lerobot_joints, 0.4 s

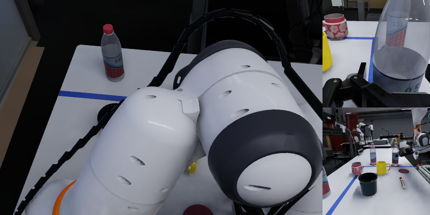R joints -49 32 -34 -148 102 88 8, 266 -347 109, 97 0 -25, -1 -100 -1, 88. Camera -124 -132 938, 60 6 -80, 10 -99 0
{"j1.pos": -48.7, "j2.pos": 31.5, "j3.pos": -34.2, "j4.pos": -148.1, "j5.pos": 101.8, "j6.pos": 88.1, "j7.pos": 8.2, "grip.pos": 100}

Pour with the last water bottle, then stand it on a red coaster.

{"j1.pos": -48.6, "j2.pos": 30.9, "j3.pos": -34.5, "j4.pos": -148.4, "j5.pos": 101.4, "j6.pos": 88.5, "j7.pos": 8.5, "grip.pos": 100}
